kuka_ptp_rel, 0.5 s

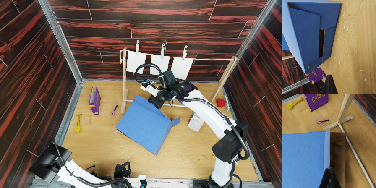R joints 39 109 111 -55 -14 -19, 369 18 252, 30 55 -78, 86 -50 -2, 4. L joints -111 72 33 -61 -60 -13, 84 125 112, 83 -23 -50, -48 14 -86, 0. Camera -101 53 893, 63 2 -78, 3 -100 0

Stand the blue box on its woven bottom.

R: PTP_REL {A1 8.76, A2 -6.74, A3 -8.65, A4 9.74, A5 12.86, A6 -11.70}
R: GRIP(0.0)
L: GRIP(0.5)
